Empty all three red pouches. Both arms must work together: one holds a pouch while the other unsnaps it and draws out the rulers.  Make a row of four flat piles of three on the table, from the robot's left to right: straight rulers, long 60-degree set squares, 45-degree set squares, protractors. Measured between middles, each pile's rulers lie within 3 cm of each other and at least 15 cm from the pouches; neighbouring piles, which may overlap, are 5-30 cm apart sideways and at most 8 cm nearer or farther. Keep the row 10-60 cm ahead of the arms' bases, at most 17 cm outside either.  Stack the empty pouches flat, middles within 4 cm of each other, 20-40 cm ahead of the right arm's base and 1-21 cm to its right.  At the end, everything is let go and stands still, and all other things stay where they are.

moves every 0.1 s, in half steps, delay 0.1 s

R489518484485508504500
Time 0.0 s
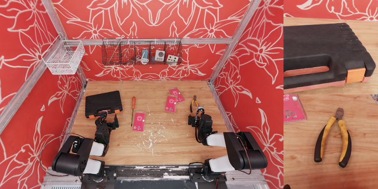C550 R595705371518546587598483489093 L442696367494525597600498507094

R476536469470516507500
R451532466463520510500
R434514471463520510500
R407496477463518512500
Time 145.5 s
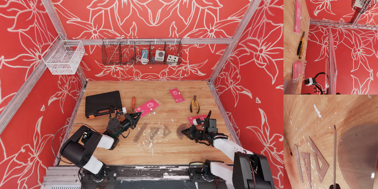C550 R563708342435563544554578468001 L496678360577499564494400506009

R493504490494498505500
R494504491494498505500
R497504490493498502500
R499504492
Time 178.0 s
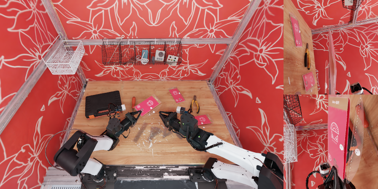C550 R524663351436526573516597480022 L496674360573498568513402484009

R510492503 L499508502
R510488503 L499508502
R510484503 L499508502
R510484503 L502508501
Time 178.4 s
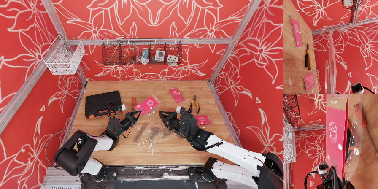C550 R524664351437527572518596479022 L496674361573499568514402484009

R508484503 L500506500
R505490504
R503496502
hold
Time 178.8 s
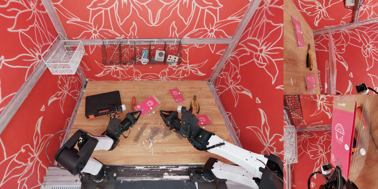C550 R525662352438526574517597480022 L496674361573499569514402484009

hold
hold
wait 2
R488468513516498515495
R477440528533496530495
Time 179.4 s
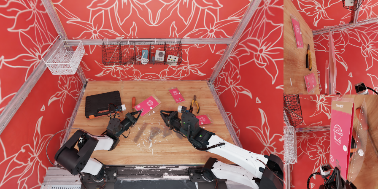C550 R526662352438525574517597481020 L496674361573499569514402483009

R470480553531498528490
R467542568521500518493
R472582557508500506500
R480578540503498502500
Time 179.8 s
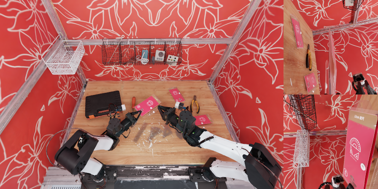C550 R522666363439515578510599488011 L496674361573499569514402484009

R488522516511496508500
R492492504514496511500
R494496495511494508500
R494514495506494505500
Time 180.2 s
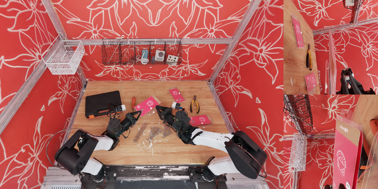C550 R521667366439509579506600493011 L496674361573499569514402484009

R494542495
R495560496495496496500
R495560496494496495500 L501498498502500501500
R494550498494496495500 L501498498505500504500
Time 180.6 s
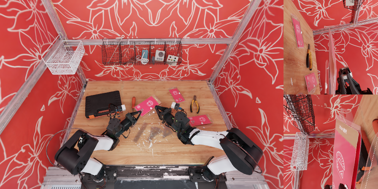C550 R520671367438509578506600494011 L496674361573499569514402484009

R495538496497496498500 L500496500508500509500
R496532495 L502496501513500512500
R498524493 L502492501516500512500
R499522492 L503488500516500512500
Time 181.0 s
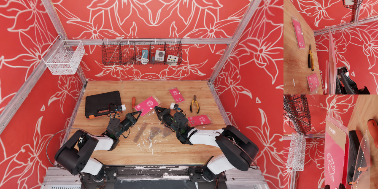C550 R519673367439509578506600493011 L496675361573499569518404480009

R499524492 L503486500513500510500
R499524492 L503486500512500507500
R499524492 L503486500509500504500
R500516493 L503488500509500504500
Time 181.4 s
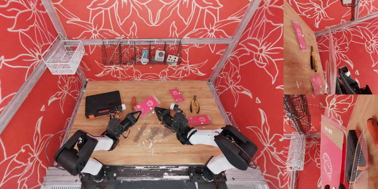C550 R519675367438510578507599493011 L496674360573499569522406475009

R500506497 L503488500509500504500
L503486500509500504500
L503486500509500504500
L503486500509500504500
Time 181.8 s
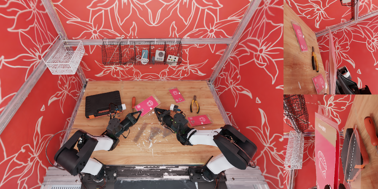C550 R519675366437510577507600493011 L496674360573499568525407472009

L503486500509500504500
L503486500508500503500
L503486500508500503500
L504486498508500503500
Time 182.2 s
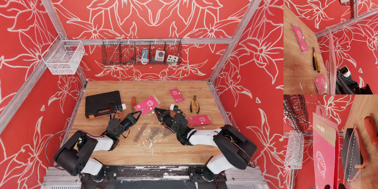C550 R519675366437510577507600493011 L496674360573499568526408470009

L503486500509500504500
L503488500508500506500
L502490501506500505500
L503492502506500505500
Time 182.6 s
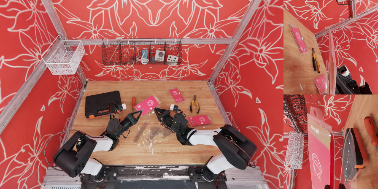C550 R519675366437510577507599493011 L496673359573498568529410467009

L503492502506500505500
L503492502506500505500
L503490502506500502500
L503488502
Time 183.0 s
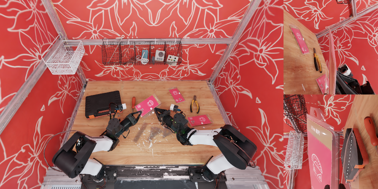C550 R519675366437510577507599493011 L496673359573498568531412465009

L503490502
L502490504
L502490504
L502490504
L502488504
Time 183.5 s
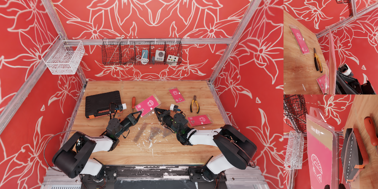C550 R519675366437510577507599493011 L496673359574498568531412464009

L502490504
L502492504
L502496501
hold
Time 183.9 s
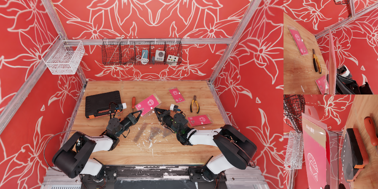C550 R519675366437510577507599493011 L496671360573497568530412463009

hold
hold
L499500502487500488500
L498504503472500474500
L496508505462502467500
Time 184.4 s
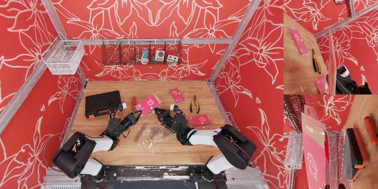C550 R519675366437510577507600493011 L496671360573497568528410467009

L495512506459502464500
L496514505460502463500
L496514502462502464500
L496514502463502462500
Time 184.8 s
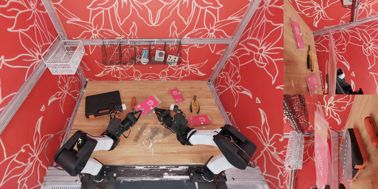C550 R519675367437510577507600493011 L496674361573499569514402484009

L494514501463500462500
L493518500465500466500
L492522497468500473500
L494516495477500480500
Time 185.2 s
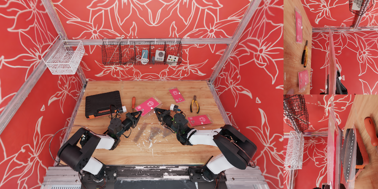C550 R519675367437510577507600493011 L497677362572501569500400501009

L492512494487500488500
L492508494492500491500
L492506494495500494500
L492506494495500494500
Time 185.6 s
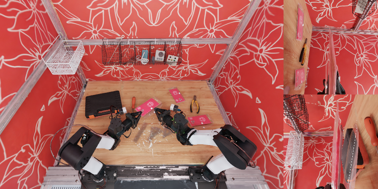C550 R519675366437510577507600493011 L497678362572502569497400505009

L492506494496500495500
L494506495
L496504499
hold
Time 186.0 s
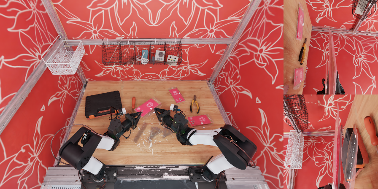C550 R519675366437510577507599493011 L496678361572501569495400507009

hold
hold
hold
R500500500500500500495
R499500502502500501495
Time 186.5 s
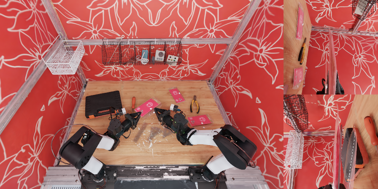C550 R519676366437510577507599492007 L495678361572500569494400507009

R499504502502500501495
R498508503500500500500 L501506498
R499506502 L501504498
R499506502
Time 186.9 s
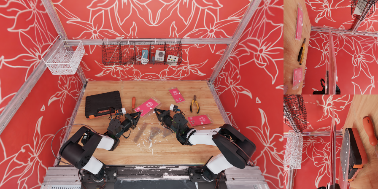C550 R519676367437511577507599492001 L495678361572500569494400507009

R508504493
R515504484498500499500
R526510469497500498500
R534512458494500495500
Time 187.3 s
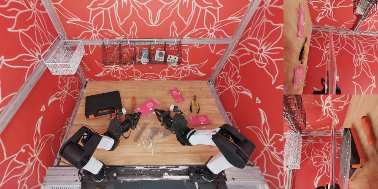C550 R520677365437511577508599491001 L496679361573502568495400508009

R548502443495500496500 L499496502
R556492432498500499500 L499494502
R550480440503500502500 L499494502
R538472453506500505500 L499496502
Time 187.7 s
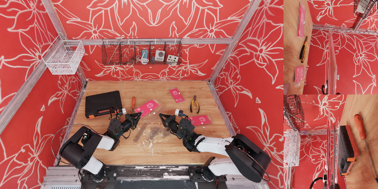C550 R528677355437513577508599490001 L496679361573501568495400507009

R520480477505500504500
R510490490
R505496496
R502494497
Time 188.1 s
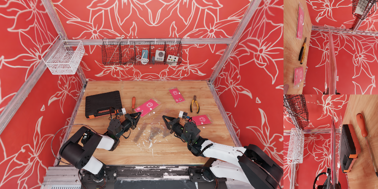C550 R530675353437512577508599491001 L495679361572501569494400507009

R502490497
R502490497
R502488497
R501490498
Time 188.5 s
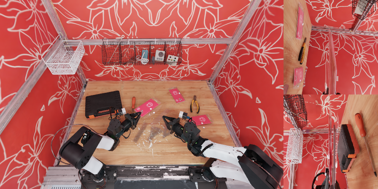C550 R530676353437513577508599490001 L495678361572501569494400507009

R500488500
R500492500
R500492500
R500492500
R500494500
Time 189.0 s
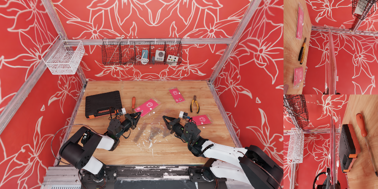C550 R531675352437511577508599491001 L495678361572501569494400507009

hold
hold
hold
hold
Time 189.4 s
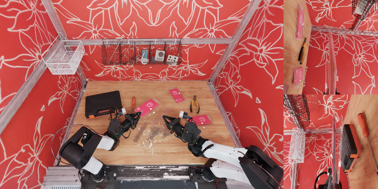C550 R531674352437511577507599492001 L495678361572501569494400507009

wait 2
R494534495488496489500
R489568492480492477500
R480624487458490459500
R471668486441488446500
R433668480431482436500
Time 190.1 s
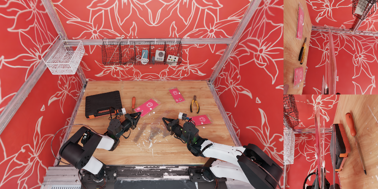C550 R529687352438530573521595479001 L495679361572501569495400507009

R406644475431478436500
R364582485446476449500
R348542496459478462500
R386540499470486473500
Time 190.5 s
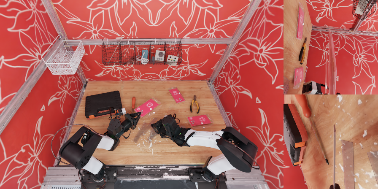C550 R506699352439560552547580462001 L495679361572501569495400507009

R432552497478494479500
R490576487480500480500
R509582484482502481500
R510556487487502488500
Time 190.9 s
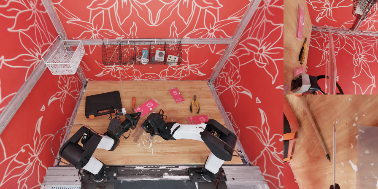C550 R497705352442568545554574460001 L495679361572501569495400507009

R506538489490502490500
R506530489490502493500
R506528489490502493500
R506528489490504493500
R506528489490502493500
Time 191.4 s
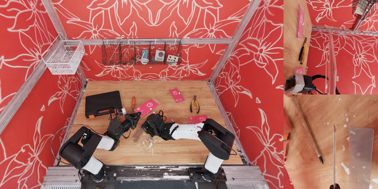C550 R497706352443569545555573459001 L495679361572501569495400507009

R506526492493502492500
R506518495495502494500
R504508498
hold
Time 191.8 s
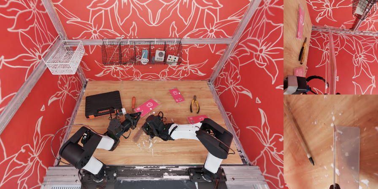C550 R498710350445572542557569456001 L495679361572501569495400507009

hold
R498496503
R498496503
R496496502
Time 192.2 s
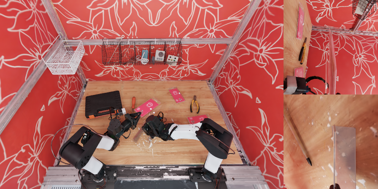C550 R499710350446573543557569455001 L495679361572501569495400507009

R496496502
R496496502
R496496502
R498496503
R498496503
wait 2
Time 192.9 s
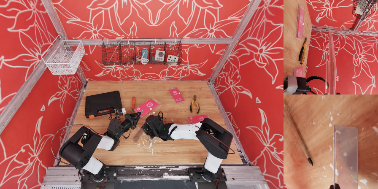C550 R498710351446572543557569456001 L495679361572501569495400507009

hold
hold
hold
R500500500500500500540
R500500500500500500540
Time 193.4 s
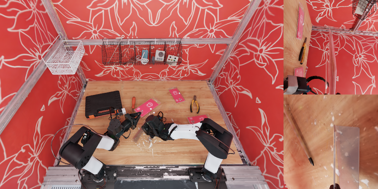C550 R498710351445572543557569456016 L495679361572501569495400507009

R500500500500500500525
hold
hold
hold
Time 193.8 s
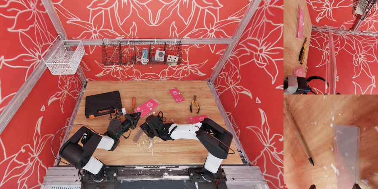C550 R498710351445572543557569456040 L495679361572501569495400507009

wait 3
R506490495504498505500
R514480488507498508500
R545462486514500515500
R574440488520502523500
R614414505529514532500
R640400527535524536500
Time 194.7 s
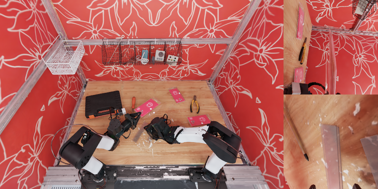C550 R509706348443567548551575457040 L495679361572501569495400507009

R629372532543528542500
R604346528548524546500
R544358538541514538500
R503390550531508526500
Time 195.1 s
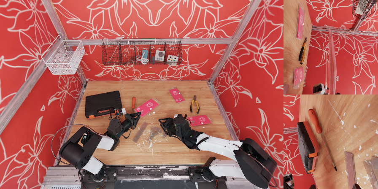C550 R529685354442541570527591469040 L495679361572501569495400507009

R474446551514502511500
R464466548508498506500
R477472530508498506500
R488474516508498506500
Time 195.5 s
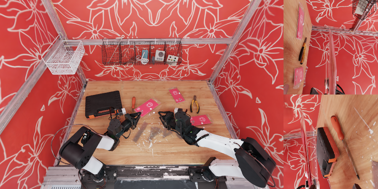C550 R525682360442538572524592470040 L495679361572501569495400507009

R496476505508498506500
R498476503508498506500
R498476503508498506500
R498476503508498506500
R498478503506498505500
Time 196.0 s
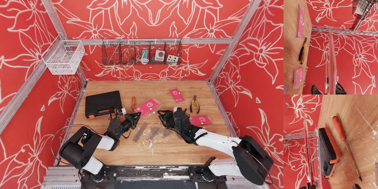C550 R525681362442537572523593471040 L495679361572501569495400507009

R499482502505498504500
R497486500
R498488499
R498490499
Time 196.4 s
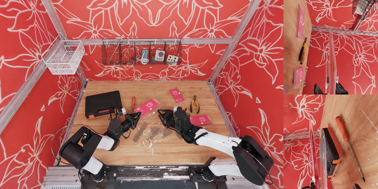C550 R525679362441535573522594473040 L495679361572501569495400507009

R500494500
hold
hold
hold
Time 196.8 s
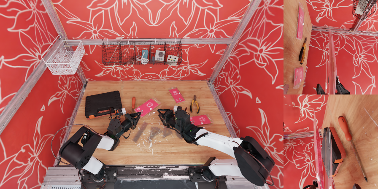C550 R524678362441534573522594474040 L495679361572501569495400507009

R490502513500500500495
R479502524502500501495
R476506529500500500490
R478516526497500498490
R488518513497500498490
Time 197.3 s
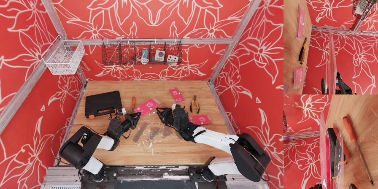C550 R521677366440533573521594475028 L495679361572501569495400507009

R494516505497500498490
R498516503497500498490
R499518502497500498490
R499518502497500498492
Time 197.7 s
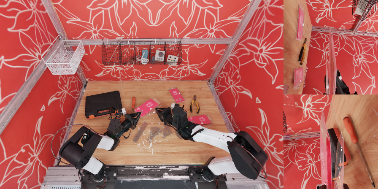C550 R521677366440533573521595475016 L495679361572501569495400507009

R499516502497500498493
R499514502497500498495
R500510500498500499495
R500504500
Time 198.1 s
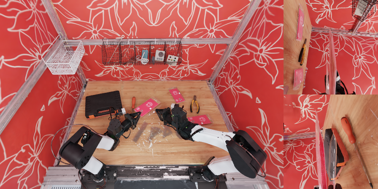C550 R521678366440534573522594474003 L495678361572501570494400507009

hold
hold
R496502495500496500500 L501502498499502502540
R492504491498494499500 L501502498499502502540
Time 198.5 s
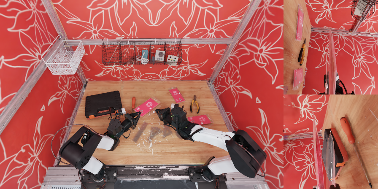C550 R521679366440534573522594474001 L495679361572501570494400507027

R509510494497494498500 L503502500500502500533
R528516499494494495500 L504500498500502500512
R575528496489502492500 L489504494499498502506
R614540485484508491500 L476510489498494506500
